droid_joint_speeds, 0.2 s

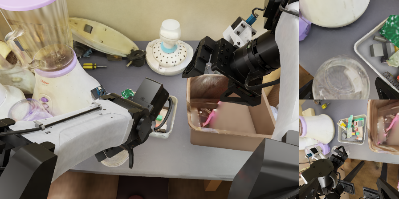R joints -19 87 93 -88 -33 -2, 288 -139 269, 28 49 -83, -17 -82 -54, 95. L joints -32 87 49 -37 -30 -61, 293 59 80, 45 31 -84, 55 -83 -2, 95. Camera -57 -20 665, 62 -2 -78, -3 -100 0

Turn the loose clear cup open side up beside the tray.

[0.00, 0.00, 0.00, 0.00, 0.00, 0.00, 0.00, 0.01, 0.01, 0.00, 0.02, 0.00, 0.01, 0.00]
